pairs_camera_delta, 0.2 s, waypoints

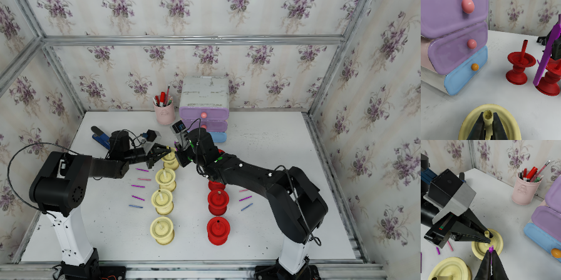R -118 19 860, -63 -23 74, 72 -53 45, 3. L -169 40 942, 88 -15 46, 42 70 -58, 10. Camera 861, 1 -63 -77

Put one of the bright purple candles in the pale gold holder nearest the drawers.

R: position x=-2 y=-6 z=-4 rotation rx=+1.5 ry=-1.1 rz=+0.3 grip=-3 | L: position x=+0 y=+0 z=+0 rotation rx=-0.1 ry=+0.0 rz=+0.0 grip=-5
